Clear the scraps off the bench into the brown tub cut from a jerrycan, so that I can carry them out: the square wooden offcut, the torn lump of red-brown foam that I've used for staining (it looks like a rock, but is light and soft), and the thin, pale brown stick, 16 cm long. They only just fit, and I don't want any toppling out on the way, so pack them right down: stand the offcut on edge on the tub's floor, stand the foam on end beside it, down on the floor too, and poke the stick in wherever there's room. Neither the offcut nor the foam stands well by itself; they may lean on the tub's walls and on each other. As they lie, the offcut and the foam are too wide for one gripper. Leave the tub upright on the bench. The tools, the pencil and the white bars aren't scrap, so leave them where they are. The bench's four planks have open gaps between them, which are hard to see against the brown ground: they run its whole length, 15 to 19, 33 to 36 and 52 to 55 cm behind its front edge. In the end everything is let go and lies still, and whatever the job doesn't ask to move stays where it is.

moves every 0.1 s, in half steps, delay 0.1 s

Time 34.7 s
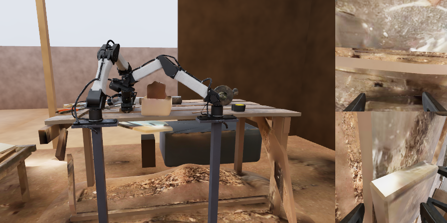C511 R432557572483574565482433572071 L429555593498600508598500519070

L512500455
L520498459
L520496481507500497500
L519498485
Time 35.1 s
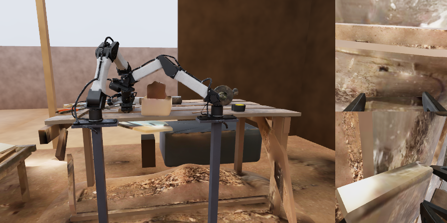C511 R431557572483574565482433572071 L429554589496599510598502519070

L519502487497500493500
L518504489497500493500
R498492498 L518504489497500493500
R499482496 L518504489497500493500
R501470494 L516504489497500493500
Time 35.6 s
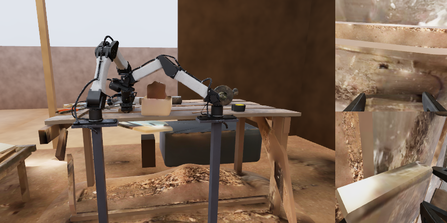C511 R432557572483575565482433572071 L429554588496599510598502519070

R501456494 L514504490497500495500
R501444492 L512506492497500495500
R499432492 L509506494497500495500
R499436496501500504495 L507506495497500495500
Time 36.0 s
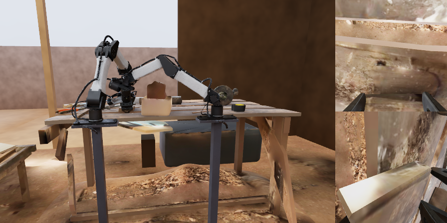C511 R432556570485575564479434573071 L430554588496599509598502519070

R496442499503500507495 L507504497
R496448501503502509490 L504504499
R493450503503502509490 L504504499
R493448505502502511490 L504504499
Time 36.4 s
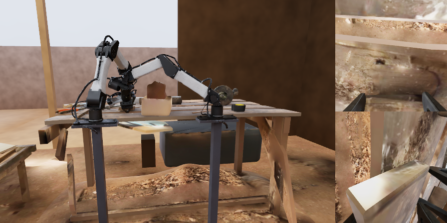C511 R433555569486576563477435573059 L430554587497600509598502519070

R491448506504502513490 L504504501
R490454508504502513490 L502504500
R490456510504502513490 L502504500
R492470511504502511490
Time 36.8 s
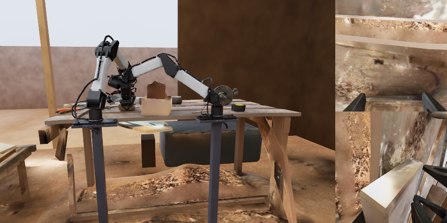C511 R432549568483575564479434572043 L431554587498600509598500519070

R494490509503502507490
R499510508500502500490 L497504504
R504520503499500496490 L495502505
R504522501499500494490 L495502505
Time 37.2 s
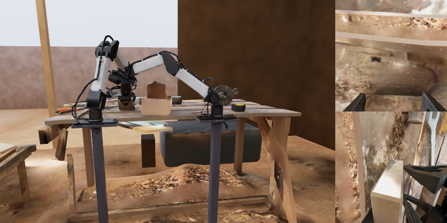C511 R431546569481574565483432572030 L431554586499600507598499519070

R504522499499500494490 L495502507
R504522499499500494490 L495502507
R505526495497498493490 L495502507
R505526495497498493495 L495502507
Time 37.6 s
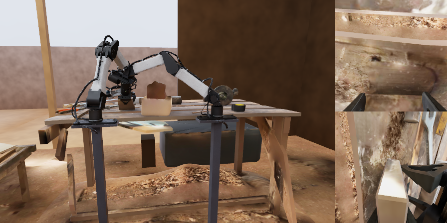C511 R431545570481573566484431571024 L431554586499600507598499519070

R505526495497498491495 L497502508
R505522493497496491495 L496502511
R505516493497498493505 L493500517
R506502487497498493500 L484496534
R509486481497496493500 L477490549
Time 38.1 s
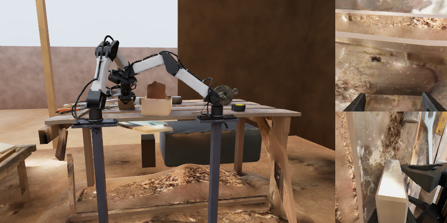C511 R431545570481573566485431571024 L431555587499600507598500519070

R518468469503496496500 L454472553
R528452456506494499500 L438450552506502499500
R542430445508494503500 L425430544508504499500
R549406432508492510500 L420424537508504499500
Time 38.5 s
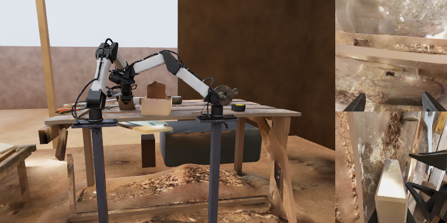C511 R436544566483573566481431570023 L421550594498600506598500521070

R543388420501494518500 L422422515510508500500
R532368420496498532500 L423420496512510500500
R527354419489502541500 L423408476516514501500
R536360413478502541500 L422388468526516503500
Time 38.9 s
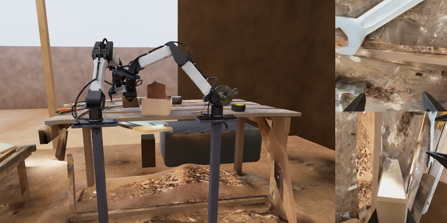C511 R441534556477573565483432571023 L410545593498600505598501520070

R543372406471502537500 L424378460530516503500
R550386399467502535500 L424382458530518503500
R552402404466502531500 L452416475524516502500
R553414408467502527500 L477448490516512501500
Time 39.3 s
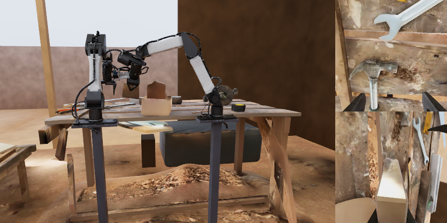C511 R446518544465576556493439579023 L397531585496599515599501516070

R545430429474502522500 L500470502513510498500
R550438438473504515500 L505476507511508498500
R555442441471508513500 L504476509513506498500
R566446447468512507500 L504474509513506498500
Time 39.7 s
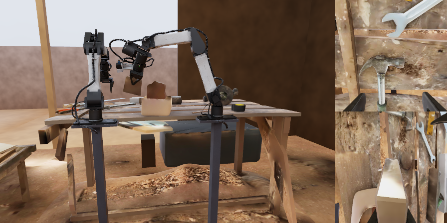C511 R453512535463581546498450586023 L396530584497599515599501513070

R572444452467516502500 L503476509512504500500
R575450467466520496500 L502476511512502500500
R579456480467524490500 L500482510510502500500
R587470489467526482500 L499490508506500501500
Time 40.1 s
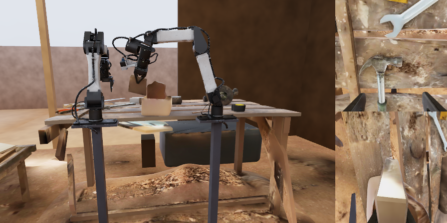C511 R460510531470587539503460592023 L397527584498598518599500512070

R593482500468528476500 L499498508
R577490500475522479500 L499500508
R570500494479516482500 L497500508
R561504489480510484500 L497500506
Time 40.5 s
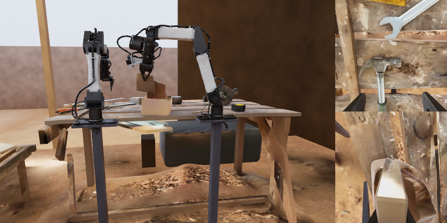C511 R469508534483593532511469595023 L397527585498598519599500511070

R557502490482508489500 L497500504
R556500492487508492500
R555498489489506496500
R549490486492504501500
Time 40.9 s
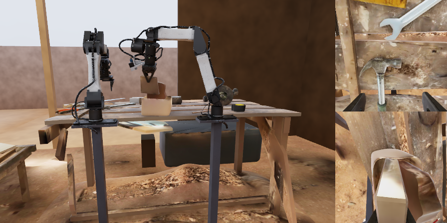C511 R474512535490595528512473596023 L397527585498598519599500511070

R545478488493502505500
R541474489493502507500
R540476491493502507500
R538482491493500505500
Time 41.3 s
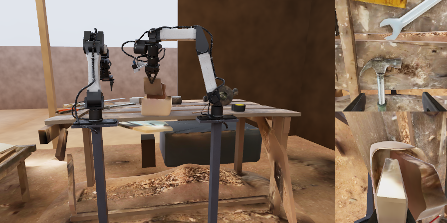C511 R478512536492596527513474596023 L397527585498598519599500511070

R530482489495500505500
R523480486495498507500
R517480485495498507500
R517480487497498508500
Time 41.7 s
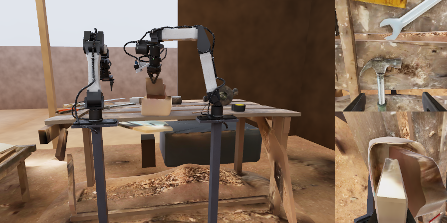C511 R480512536492596526514475596023 L397527585498598519599500511070

R517478487497498508500
R517478487497498508500
R512478488497498508500
R508486491
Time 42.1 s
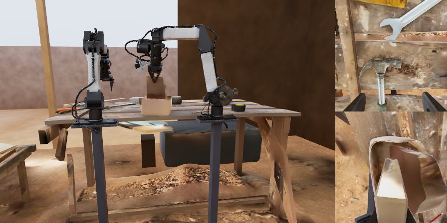C511 R482509535489596526514476596023 L397527585498598519599500511070

R505500493
R503508496
R501508496
hold
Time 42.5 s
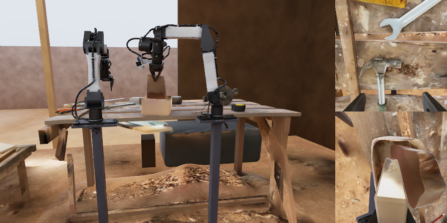C511 R482509534488596525514477596023 L397527585498598519599500511070

hold
R498510502
R498516502499500496500
R497536504
R491552504497500493500
R489568506497500493500
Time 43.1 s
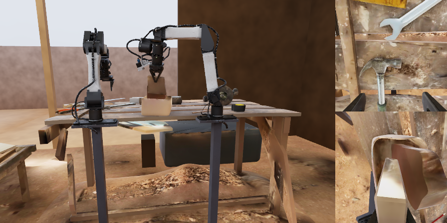C511 R483513534491597524514477596023 L397527585498598520599500511070

R482570509497500495500
R479578513497500495500
R477582514497500495500
R477582514497500495500
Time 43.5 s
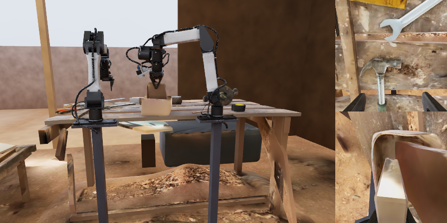C511 R483522534494597522513479597023 L397527585498598520599500511070

R479578515495500495500
R482556511
R483550513492500497500
R487548514490500498500
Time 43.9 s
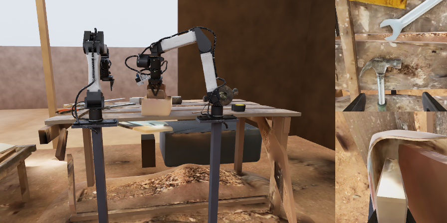C511 R482530536495598520513480597023 L397527585498598520599500511070

R492548513491500496500
R496548511491500494500
R495544507491498496500
R495542505491498496500
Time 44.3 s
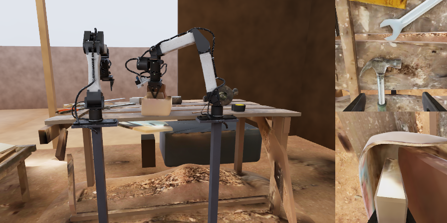C511 R481534537495598517513484598023 L397527585498598520599500511070

R497536506492498497500
R495536505495500495500
R497538506493500495500
R497538504493500495500
